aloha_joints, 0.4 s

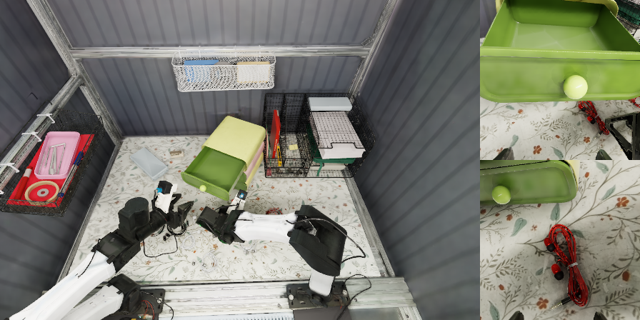R joints 60 101 62 -30 42 81, 269 -29 80, 70 -9 -71, -35 -91 -24, 48. L joints -29 46 28 -2 8 -2, 263 132 199, 74 -57 -35, -58 -81 10, 54. Camera -115 -48 877, 63 -2 -78, -3 -100 0
[-0.509, 0.810, 0.481, -0.041, 0.134, -0.041, 0.60, 1.053, 1.768, 1.081, -0.531, 0.738, 1.421, 0.54]

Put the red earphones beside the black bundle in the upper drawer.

[-0.509, 0.810, 0.481, -0.041, 0.134, -0.041, 0.60, 1.055, 1.786, 1.083, -0.555, 0.771, 1.425, 0.53]
